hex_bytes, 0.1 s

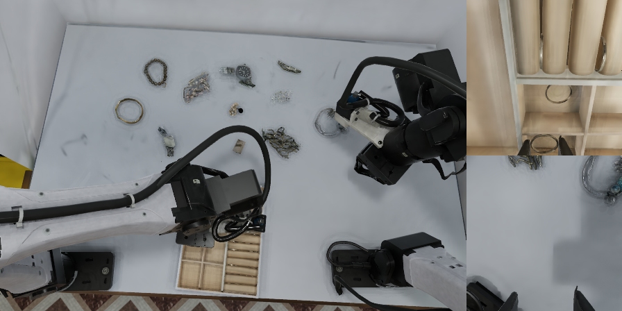R 255 567 184, -12 99 11, 70 1 71, 40. L -39 666 90, 2 100 2, -10 2 -99, 18. Camera 702, 3 95 32, 100 -3 0

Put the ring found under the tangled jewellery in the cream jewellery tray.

8008008008008008008FB7FC7FF8047FB7F7800F39
